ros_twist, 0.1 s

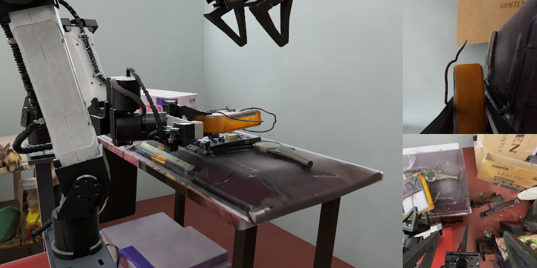R 280 -352 307, 49 1 -87, 2 -100 0, 94. L 304 -141 132, 98 -18 -2, -3 -10 -99, 38. Camera -66 -819 296, 45 86 -24, 88 -47 0

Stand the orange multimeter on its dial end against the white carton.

right_twist: {linear: {x: 0.000, y: 0.000, z: 0.000}, angular: {x: 0.00, y: 0.00, z: 0.00}}
right_gripper: {position: 0.094}
left_twist: {linear: {x: 0.028, y: 0.096, z: 0.052}, angular: {x: -0.20, y: 0.05, z: 0.21}}
left_gripper: {position: 0.000}
